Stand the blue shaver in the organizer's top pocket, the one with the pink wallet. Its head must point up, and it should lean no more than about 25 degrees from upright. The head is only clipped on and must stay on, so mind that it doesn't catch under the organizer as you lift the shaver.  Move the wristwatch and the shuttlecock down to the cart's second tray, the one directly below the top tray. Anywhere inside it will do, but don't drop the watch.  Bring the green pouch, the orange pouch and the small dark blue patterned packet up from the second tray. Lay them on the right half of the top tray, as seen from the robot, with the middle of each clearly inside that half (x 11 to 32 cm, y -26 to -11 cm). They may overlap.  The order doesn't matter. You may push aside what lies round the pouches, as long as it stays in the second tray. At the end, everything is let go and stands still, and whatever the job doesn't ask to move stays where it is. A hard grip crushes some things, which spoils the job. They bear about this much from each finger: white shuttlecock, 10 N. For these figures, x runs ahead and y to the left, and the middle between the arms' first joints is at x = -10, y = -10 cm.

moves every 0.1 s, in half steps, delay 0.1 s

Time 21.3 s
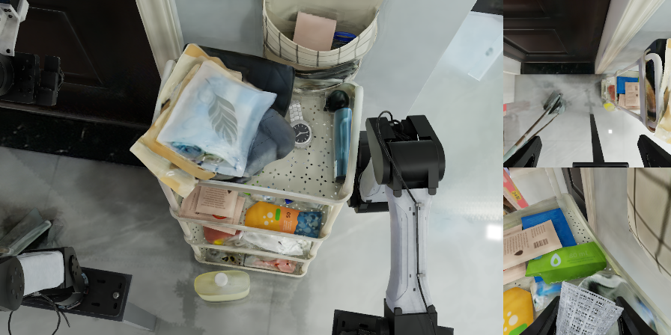C571 R524804354428554544559513580054 L418694347507589546599500485094

R499496506
R501496504
R500496502502500500506
R500496502502500500506
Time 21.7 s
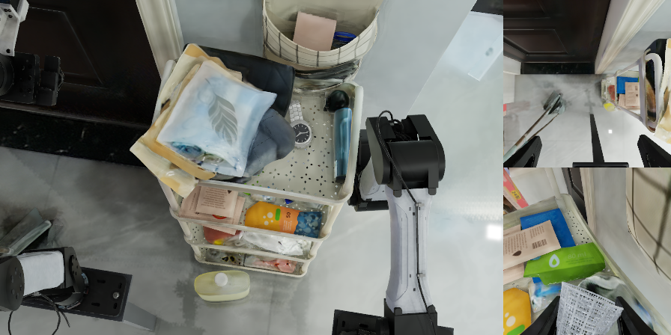C571 R524804354428554543558513580054 L418694347507589546599500485094

R500496502502500500512
R500496502502500500509
R500496502502500502505
R500496502
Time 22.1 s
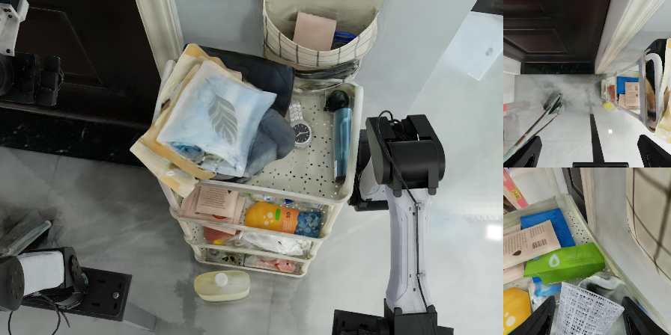C571 R524804354428554543558513580066 L418694347507589546599500485094

R513484492
R525472482
R542460469
R554444471504498501500
R565446474504494499500
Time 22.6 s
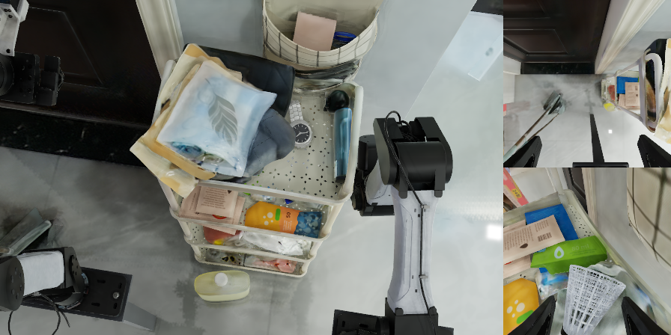C571 R528802350429555544559513580066 L418694347507589546599500485094

R570458469501492496500
R569472463499490496500
R570482453495488495500
R569486449493486495500
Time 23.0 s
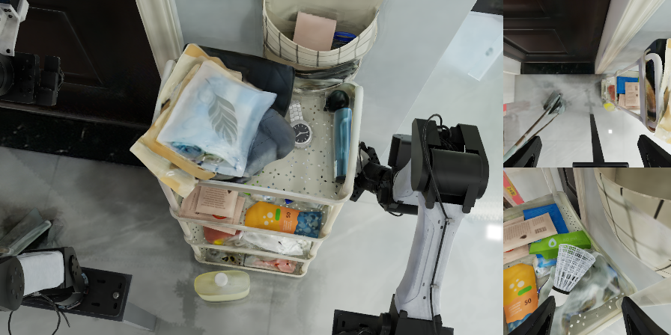C571 R541796349431556546560508580066 L418694347507589546599500485094

R571484448493484495500
R545484463496486499500
R543478463496484499494
R546472458494484499494
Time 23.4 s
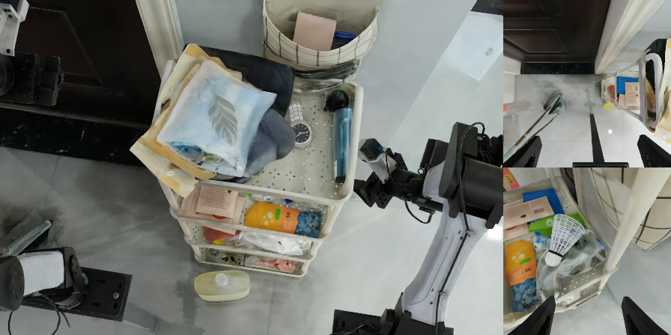C571 R554795344433560543558507581066 L418694347507589546599500485094

R560464458494486499500
R566430457495488495493
R555402451493486491493
R524374450488484490490
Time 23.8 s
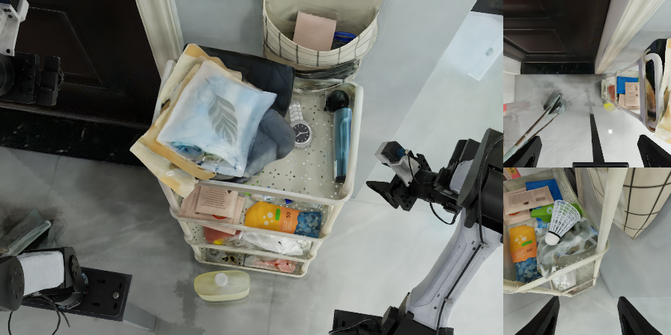C571 R564791342434563541556504583059 L418694347507589546599500485094

R507364454486486488494
R493364453480488489491
R488368449476490490493
R486370450474492490490
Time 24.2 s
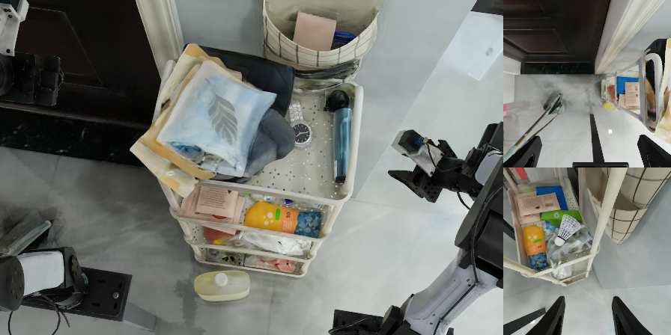C571 R570767339439568539551496586046 L418694347507589546599500485094

R484370450474492490493
R478368453474492490489
R473368456474492490492
R448376464474492490486
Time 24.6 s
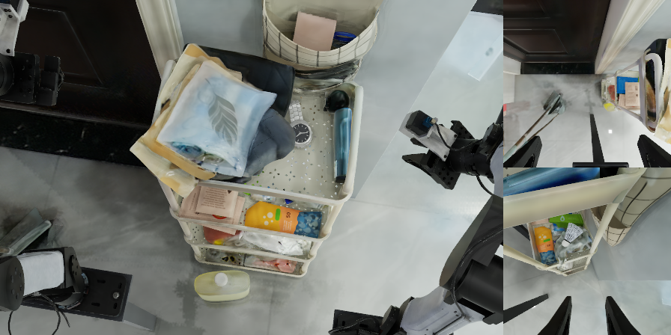C571 R570745338444575535547494588033 L418694347507589546599500485094

R426384469474492492490
R404402479472492492484
R395412488475494494489
R402438495477498494489
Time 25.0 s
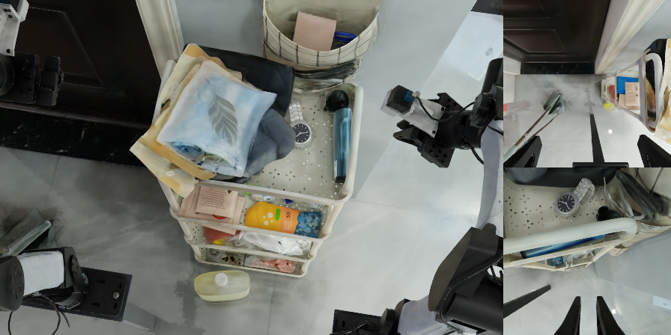C571 R558726339446580528538493592014 L418694347507589546599500485094

R413458497479502495495
R425474502479504495500
R429498509481506497496
R430520517485504496500
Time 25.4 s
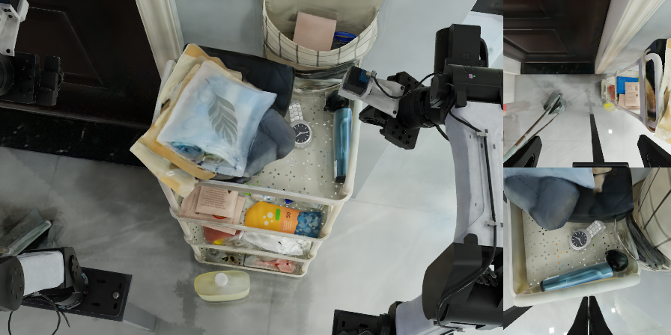C571 R544718341447582522532495594003 L418694347507589546599500485094

R428536519488504498500
R435546526491506497500
R445550525494506499500
R457552521494508499500
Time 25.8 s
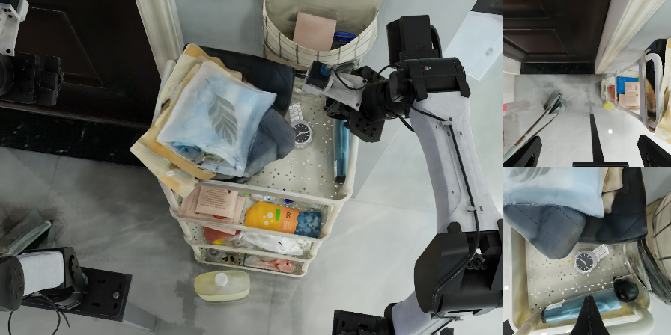C571 R530722344447583517530499596000 L418694347507589546599500485094

R467546519496506499500
R474536516496506499500
R481534511496506499500
R487534506496506499500
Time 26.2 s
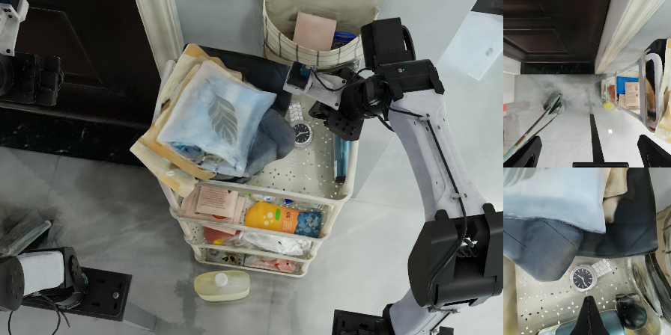C571 R524727347447583517530499595000 L418694347507589546599500485094

R492534501496504499500
R492532501493504497500
R492532501493504497500
R492532499493504497500
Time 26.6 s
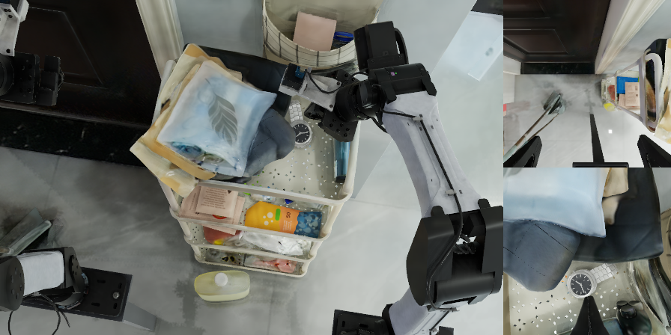C571 R523730348447583518531499595000 L418694347507589546599500485094

R491532497494504499500
R495526497494502499500
R498520498496502499500
R499516496494502499500
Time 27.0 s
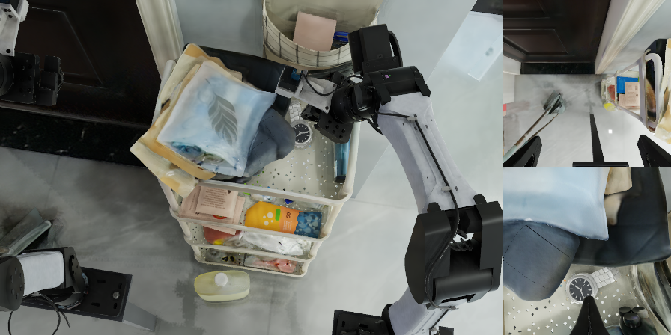C571 R522733348447583518531499595000 L418694347507589546599500485094

R499514496494502499500
R499514494493502497500
R499514494493502497500
R499514494494502499500
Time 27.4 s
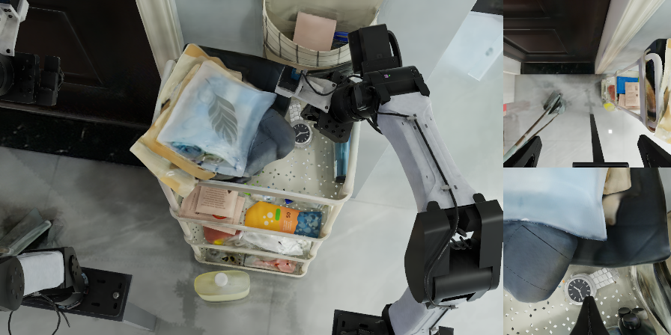C571 R522733348448583518531499595000 L418694347507589546599500485094

R501510494
R501506496
hold
hold
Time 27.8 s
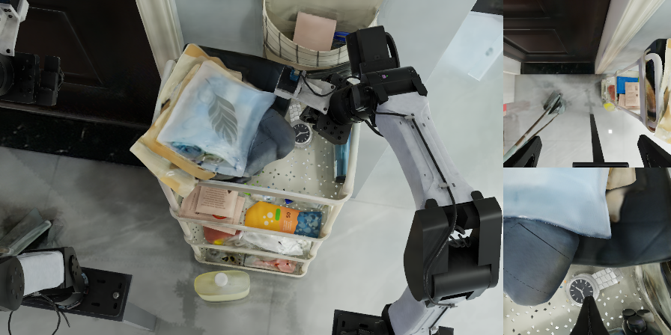C571 R521735348448584517532501595000 L418694347507589546599500485094

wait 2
R495512495494500503504
R490526489491500505500
R486538486487500508500
R479540485486500512500
R476530492488500514500
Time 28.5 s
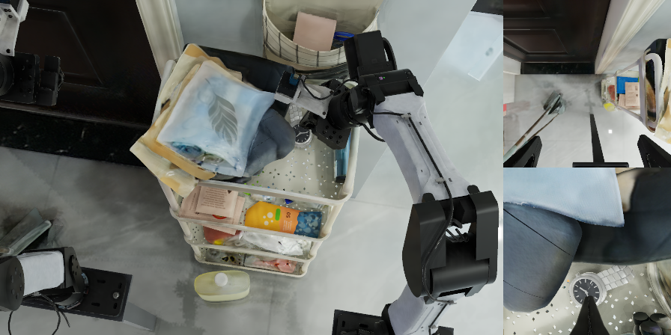C571 R521740346448585512533506594000 L418694347507589546599500485094

R475522496492500515500
R483520497494500513500
R487520494494500511500
R495518497495500505500
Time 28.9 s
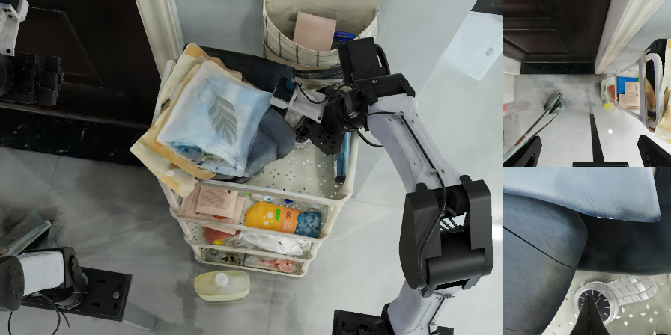C571 R519744345445583509533512594000 L418694347507589546599500485094

R500520500496502503500
R502520500
R502518500
R510520500501498494500
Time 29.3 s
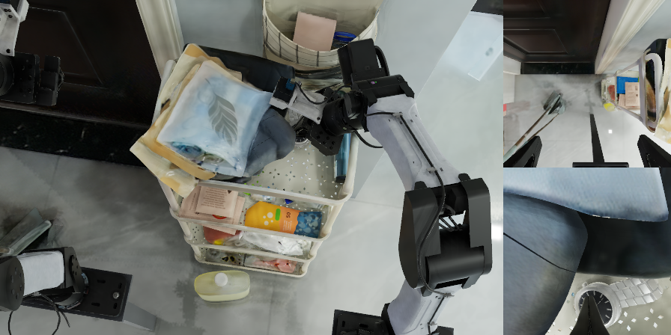C571 R518744345443582509533513594000 L418694347507589546599500485094

R517520503506494487500
R527520506513492480500
R536522509518490473500
R544520511525486466500
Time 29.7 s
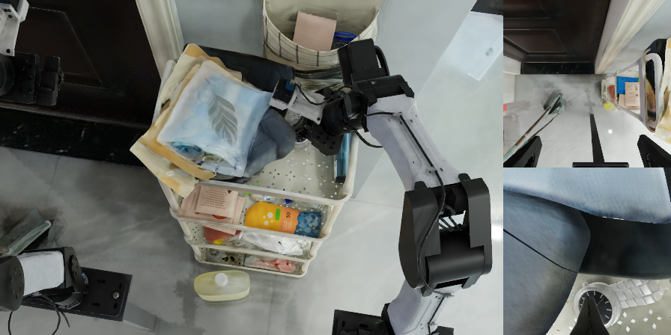C571 R519744345444582509531511594000 L418694347507589546599500485094

R550520510528484459500
R550520506526484459500
R545520505522486462500
R539518502514492472500
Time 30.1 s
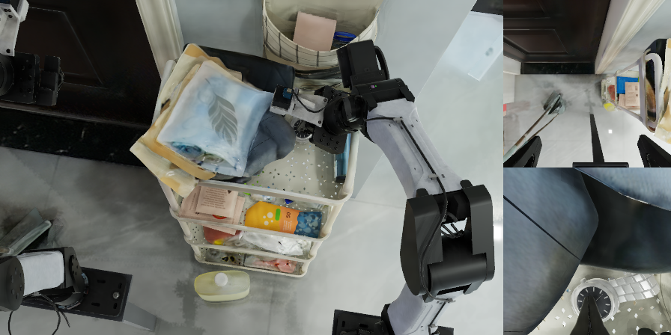C571 R522745347452586516524496597000 L418694347507589546599500485094

R532518499508496476500
R528518496503500483500
R525518494502500486500
R517502491498498490500
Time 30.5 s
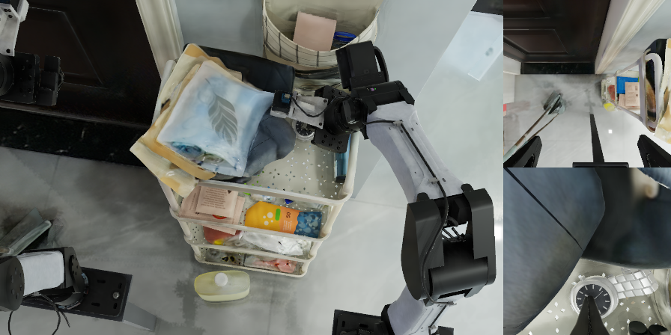C571 R523745348456588519521489597000 L418694347507589546599500485094

R510488488499498492500
R505470491497508496500
R503452493496520501500
R498438500497536505514
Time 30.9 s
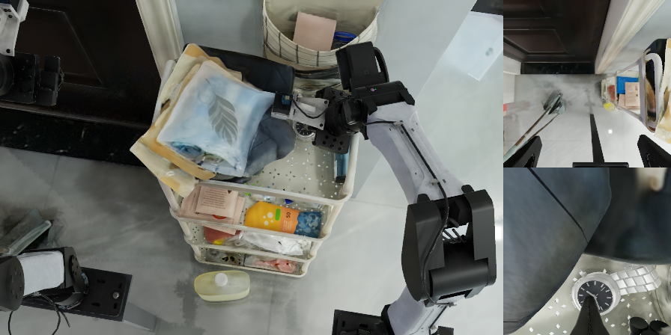C571 R524745347459589518522490597000 L418694347507589546599500485094

R495424509497546509508
R497424519502554512515
R498430525502556514509
R496440527502558514519
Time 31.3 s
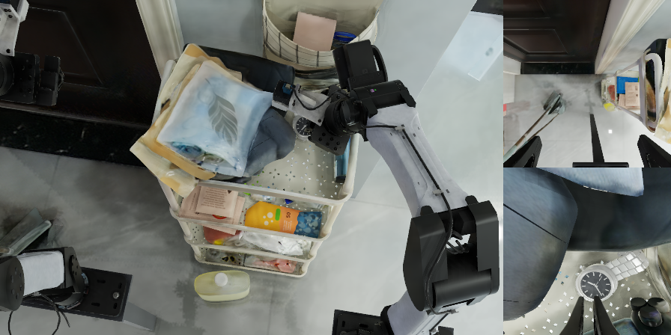C571 R525741346463590521541495591014 L418694347507589546599500485094

R494442529504558514513
R493442531508548513513
R497440533512542512506
R498442529514528510500
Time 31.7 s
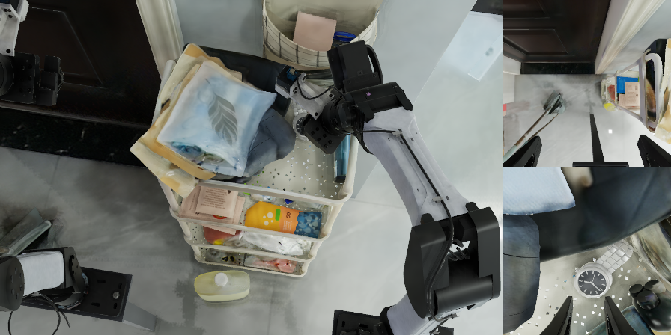C571 R524739347467591525562500579034 L418694347507589546599500485094

R498446527514518510500
R497450523515510508500
R495452521515506508500
R495452521515504508500
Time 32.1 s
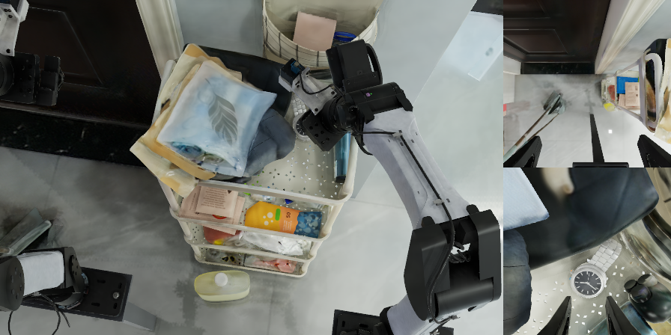C571 R525738348469591528568501573035 L418694347507589546599500485094

R495452519515502508500
R493456519515502506500
R492468515511500504500
R495486509505500503500
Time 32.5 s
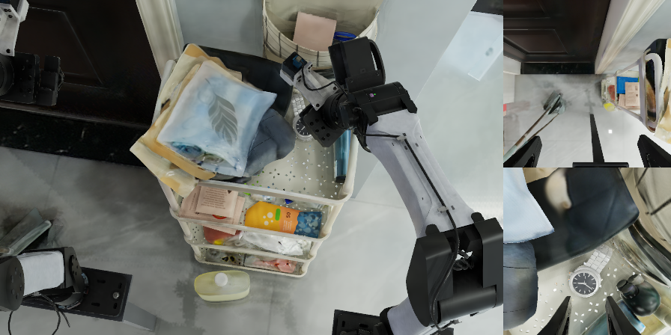C571 R525733350468589533570498572035 L418694347507589546599500485094

hold
R498506498
R498506498
R498506498
R498506498
R498504498
R498504498
R498504498
R498504498
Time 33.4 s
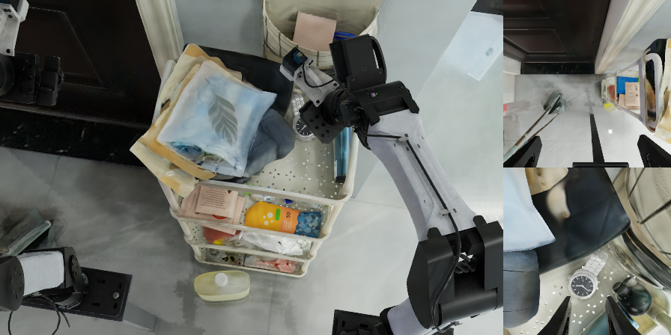C571 R524732351467588535570498572035 L418694347507589546599500485094

R500504500
R500506498502492500500
R498508498504484501500
R493512497509470503494
R493516493512460502494
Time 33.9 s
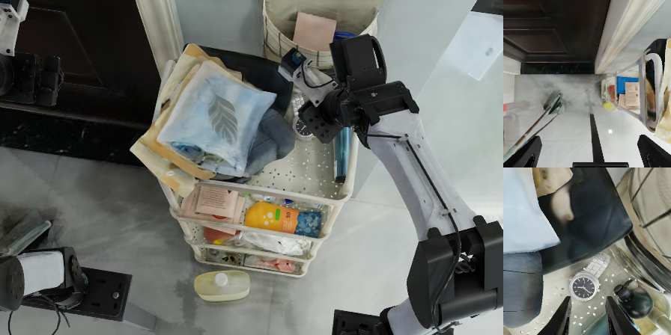C571 R523731351464587535567498574034 L418694347507589546599500485094

R493520491514454502490
R488520490516448501493
R486516490519446503490
R486518490519446503494
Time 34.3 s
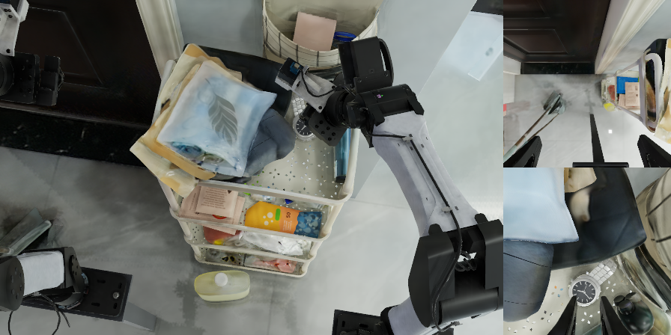C571 R522732350456584533551493586023 L418694347507589546599500485094

R486522488517444503491
R486524486515444504494
R486526486515444504493
R485522484515444504495
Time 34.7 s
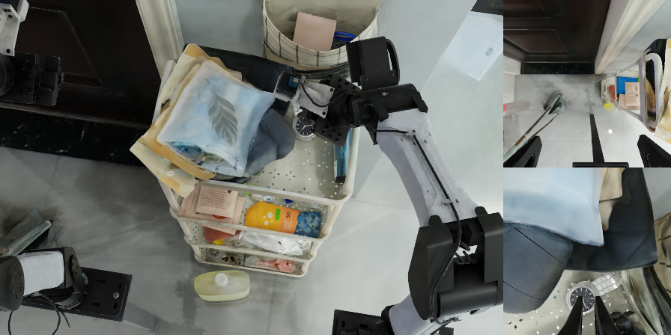C571 R521734350447580528529486595012 L418694347507589546599500485094

R487518484517446505495
R487514484515446506500
R490508485513454504495
R490504485511462504500
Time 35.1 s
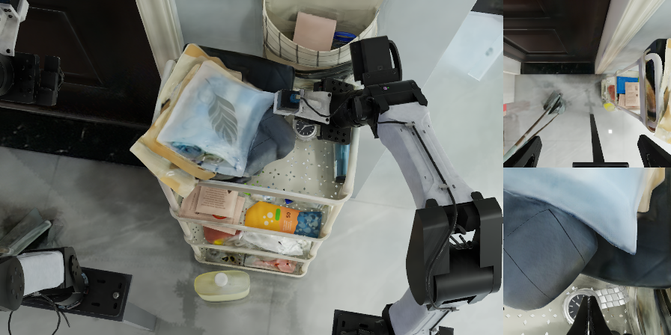C571 R519737349439577521506478597002 L418694347507589546599500485094

R494504485505474503500
R498504486500484502500
R496518486496492501500
R492532487496494501504
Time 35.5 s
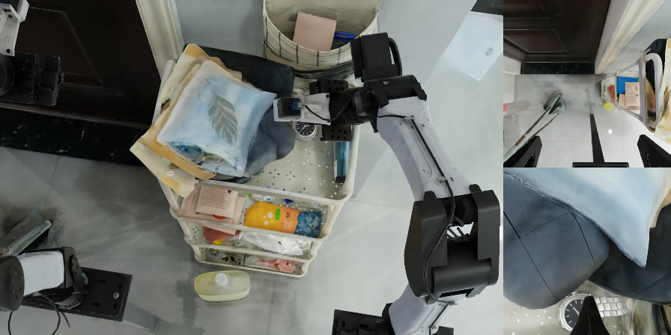C571 R518736349436575517494473596000 L418694347507589546599500485094

R490542485494496501500
R487554484494496501500
R487552482492496501500
R487544484494498501500
